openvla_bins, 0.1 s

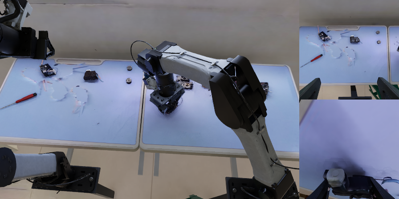R 71 24 781, 16 61 77, 73 -60 33, 62. L -304 -129 557, 8 1 100, 100 4 -8, 92. Camera 727, -4 -48 -88

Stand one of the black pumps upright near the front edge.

127 127 124 129 125 129 153 128 128 128 128 128 128 255
